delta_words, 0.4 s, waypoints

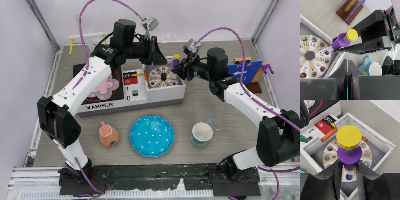R 87 707 574, -77 24 60, 62 0 79, 20. L 32 630 553, 84 40 37, 54 -49 -68, 0. Camera 938, -3 86 51, 100 3 0

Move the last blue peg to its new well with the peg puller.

R right 1 down 3 near 3 tipaway 1 ccw 1 close 20 L right 5 up 14 away 3 tipaway 3 tipright 1
